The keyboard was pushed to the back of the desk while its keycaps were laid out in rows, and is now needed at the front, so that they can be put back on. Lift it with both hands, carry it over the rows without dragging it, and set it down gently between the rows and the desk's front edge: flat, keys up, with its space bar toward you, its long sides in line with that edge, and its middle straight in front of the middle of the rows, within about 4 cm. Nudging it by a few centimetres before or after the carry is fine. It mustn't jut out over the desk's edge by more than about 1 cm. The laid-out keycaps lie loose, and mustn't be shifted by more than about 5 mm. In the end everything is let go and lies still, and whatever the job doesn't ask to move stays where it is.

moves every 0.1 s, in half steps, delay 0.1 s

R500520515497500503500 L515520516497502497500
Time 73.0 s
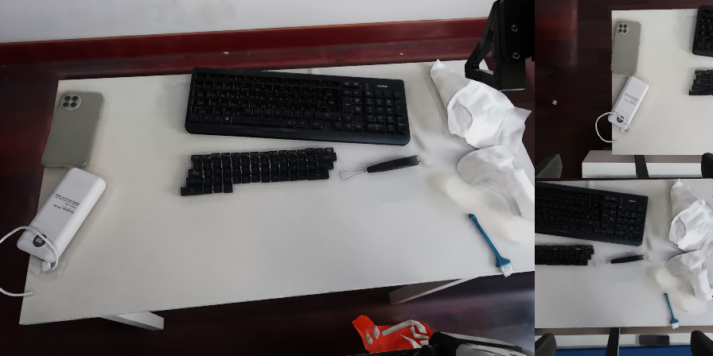C565 R561568314495590543599501511094 L423566299494589545599502511094

R502538527495500506500 L531540534496504495500
R501556539492500507500 L542556550495506491500
R500560548492500509500 L543560558495504491500
R501556552495502510500 L540554563498500492500
R501554552497502511500 L540552563500500492500
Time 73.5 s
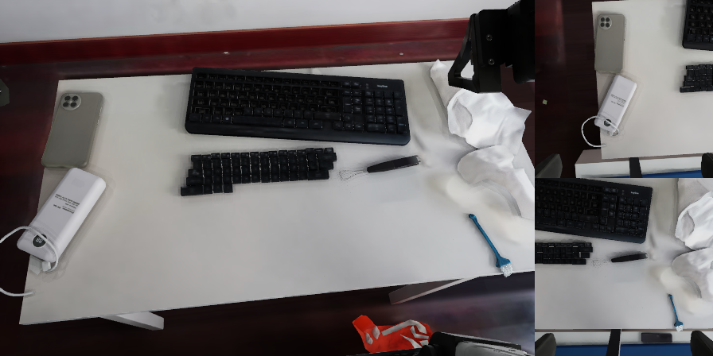C565 R561577319493593537599503511094 L430575305500592540600498506094

R501554552495502512500 L542552564500500492500
R501556552495502512500 L542556563500500492500
R501556552496504514500 L544556564500500492500
R500558548496504514500 L544556562499502490500
R500558548496504514500 L546556563499502490500
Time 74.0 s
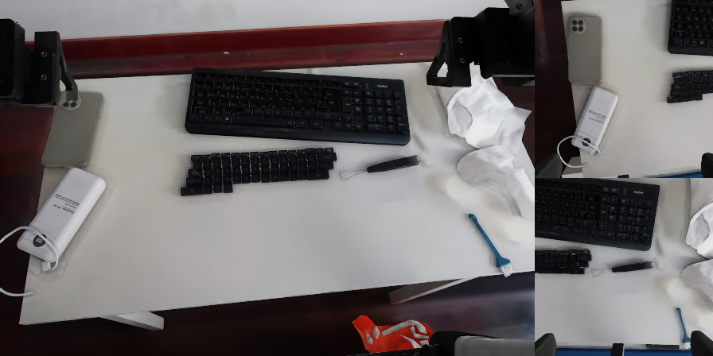C565 R562588328489594532599508511094 L439587316505593536600493502094

R500558548494504514500 L548556563498502488500
R500560548493504512500 L554558561498504488500
R500560548491504513500 L554558561498504486500
R499558546494506514500 L555558559498504486500
R499556546494506514500 L555558559496504487500
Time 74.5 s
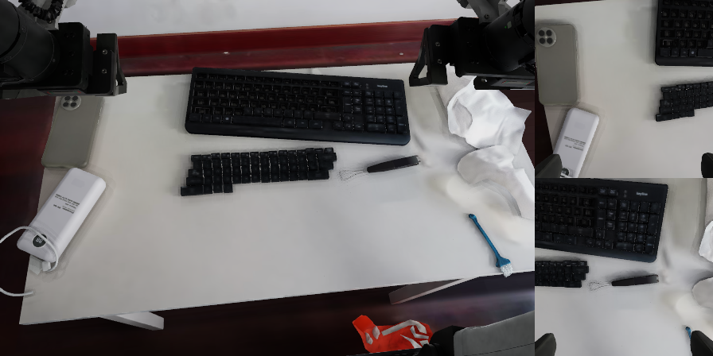C565 R562600336485595526599513510094 L447599327511594533599489499094

R502552548494506514500 L558556560498504486500
R500552550494506514500 L557552564498504486500
R502550554496506514500 L558544568502506485500
R502544556498506513500 L557538573504506484500
R502542556498506513500 L559538570502506485500
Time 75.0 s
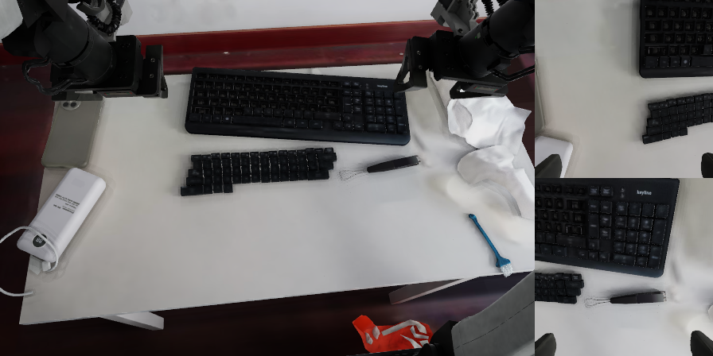C565 R562614343480596519598519507094 L456613336517595526599484496094

R502544554496506514500 L560540568499506484500
R501546552494506514500 L561544565499506484500
R502546548494504514500 L558542560499504484500
R500530535495504512500 L547528544500504487500
R500524529497504511500 L541520540501504489500
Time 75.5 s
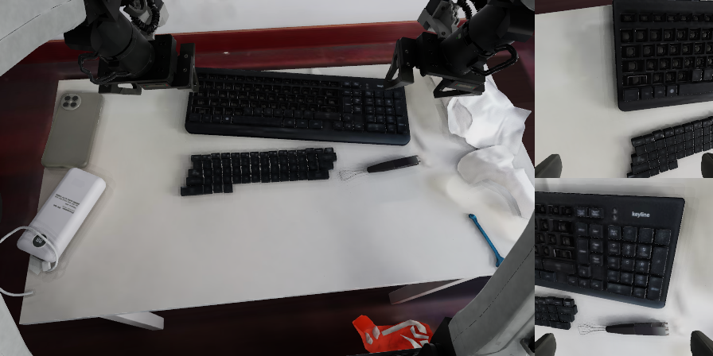C565 R563625352475596515597524505094 L465624347524594523597477493094

R499518525497504509500 L538514535501502489500
R499520525497504509500 L538516535499502490500
R500522521495506510500 L533520528497502490500
R500520515495506510500 L530516522497502490500
R500514513497506509500 L528512517498502492500
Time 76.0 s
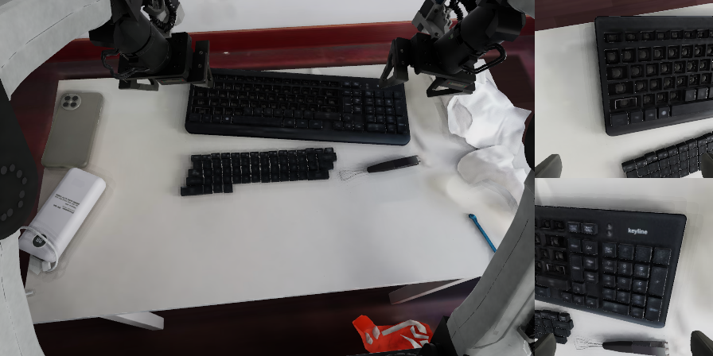C565 R563629357473595514596526505094 L469629353527594522596474491094

R500510513497504509500 L526510517498502492500
R500510513497504509500 L526510517498502492500
R500512513496504507500 L526512515498502492500
R500514508494504508500 L524512511496502493500
R499510504494504508500 L521508508496502493500
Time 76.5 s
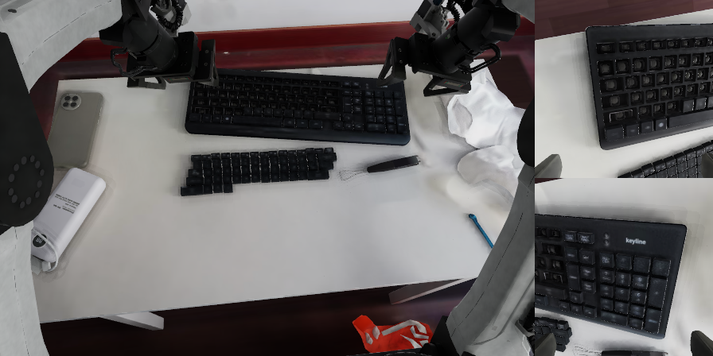C565 R563631359472595514596527504094 L471631355529593522596473491094

R499506502496504507500 L520504504498502494500
R499502498496504507500 L516502499496502495500
R499502498496504507500 L516502497496500495500
R499502498496504507500 L516502499496500495500
R499502498496504507500 L516502499496500495500
R499502498495504506500 L512502498
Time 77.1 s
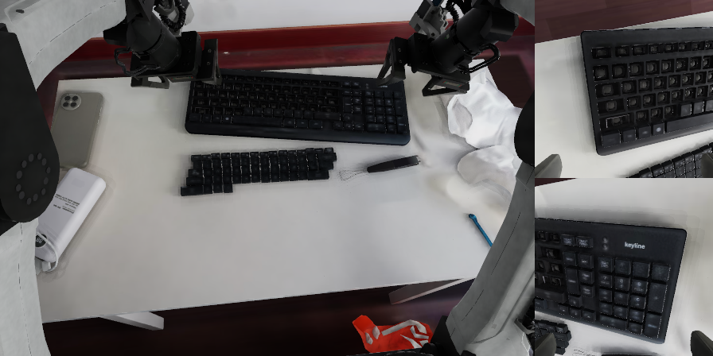C565 R563632360471595514596529504094 L472631356530593522595472490094

R498502499495502504500 L508502498
R496502495 L503502497
R497502490
R497502489 L499502496
R497502490 L499502496
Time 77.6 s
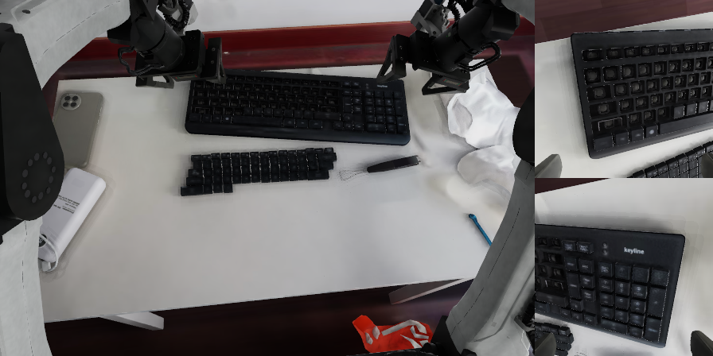C565 R563632361470594514595530503094 L474631357531593521595470490094

R498502494
hold
hold
hold
hold
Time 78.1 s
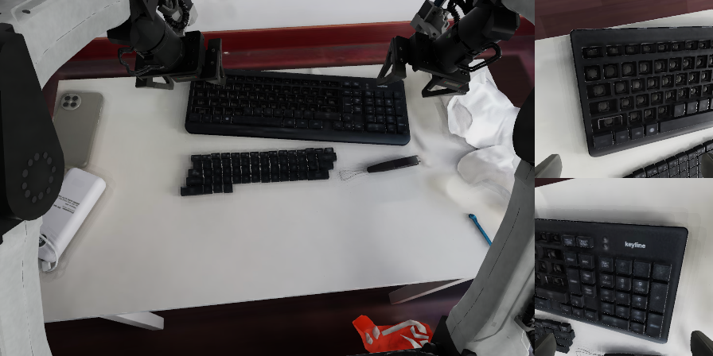C565 R563632360469594512595531502094 L474632356531593520595470491094

R499522502 L503524511
R499540504502502499500 L509542522
R499550504 L511552528
R499556504 L510548526
R499550511 L508532527506502500500
R500544515506500498500 L507520529510502499500
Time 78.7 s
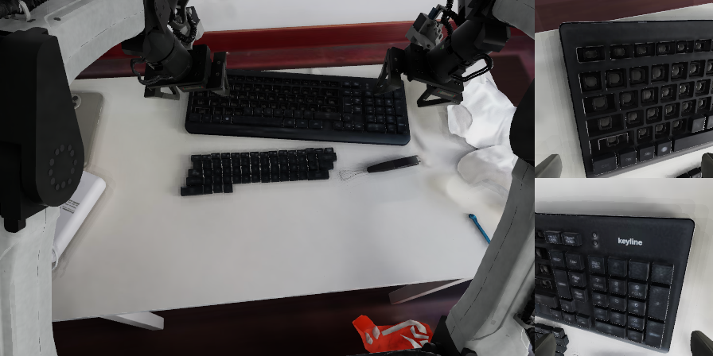C565 R563638358469595510595531500094 L475641357531594516595470492094

R500536515506500498500 L505514530512502498500
R499532511506500498500 L506512525510502499500
R498530509506500498500 L505514524510502499500
R500528506 L504514522508500500500
R500530506 L504514522508500500500
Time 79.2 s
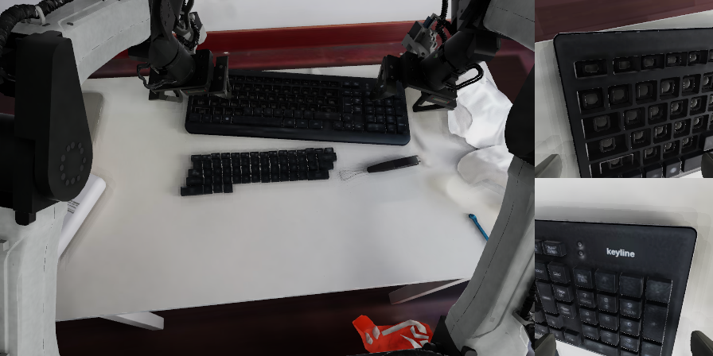C565 R563643359469595510595531500094 L476645359531594517595470491094

R500530506 L504512522508502500500
R498524507 L504506522508502500500
R498518507 L504500520508500500500
R499514504 L503496518510500499500
R499512504 L503494516510500499500
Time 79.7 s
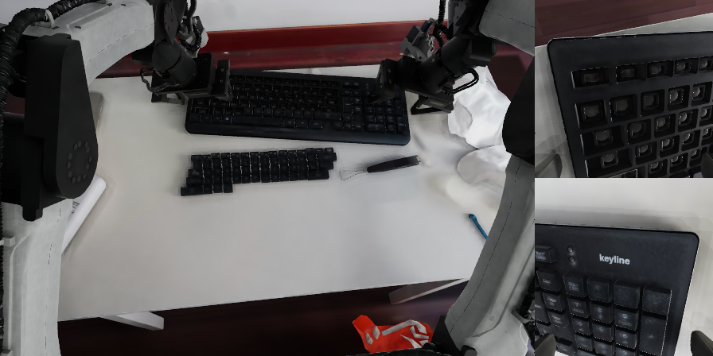C565 R563645359469594510595531500094 L476648360531594517595470491094

R499512504 L502496514508500500500
R499510502 L502496512506500500500
R501506504 L500498508
L499498504
hold
